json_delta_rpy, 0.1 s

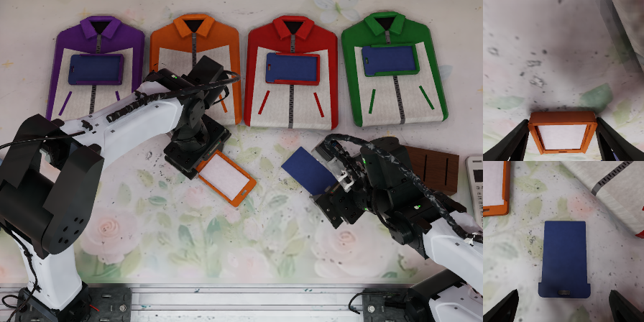R 223 -157 44, 41 43 -81, 71 -70 -1, 89. L 274 79 19, -13 -16 -98, 77 -64 0, 66. Camera 1 -2 872, 30 1 -95, 0 -100 -1

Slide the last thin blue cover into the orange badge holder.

{"right": {"position": {"x": -0.5, "y": 0.6, "z": -4.8}, "rotation": {"roll": 0.0, "pitch": -0.1, "yaw": 0.1}}, "left": {"grip": 0.61}}
